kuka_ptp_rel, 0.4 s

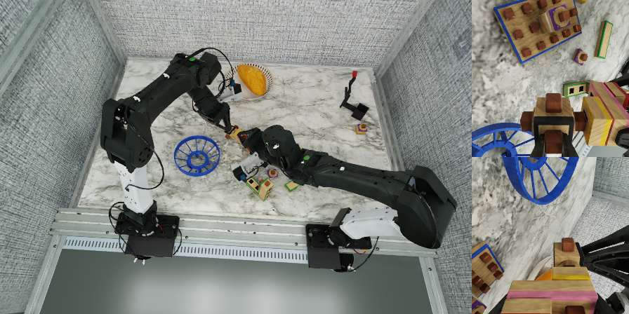R joints 54 74 40 3 8 -97, 244 2 165, 60 61 -52, 20 51 84, 63. L joints -25 108 97 -75 33 15, 293 66 170, -19 -51 -84, -60 -62 51, 13. Camera -173 11 865, 46 3 -89, 6 -100 0

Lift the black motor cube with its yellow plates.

R: PTP_REL {A1 0.20, A2 -0.07, A3 -0.04, A4 -0.01, A5 0.16, A6 0.10}
R: GRIP(21.4)
L: PTP_REL {A1 0.00, A2 0.00, A3 0.00, A4 0.04, A5 -0.19, A6 0.00}
L: GRIP(0.0)
